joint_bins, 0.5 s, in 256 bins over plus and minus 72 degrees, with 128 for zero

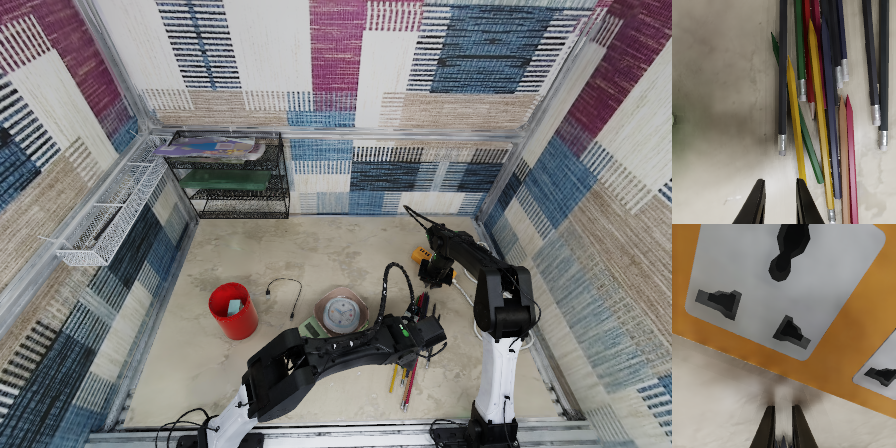R joints 2 127 98 -59 1 25, 430 -291 13, 2 -1 -100, -38 -92 0, 12. L joints -70 124 101 -50 -14 -37, 208 -133 63, 31 -17 -93, -51 -86 -1, 20. Camera -70 57 872, 67 -4 -74, -3 -100 2

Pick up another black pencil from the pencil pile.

128 128 128 128 128 128 33 128 128 129 128 128 128 55
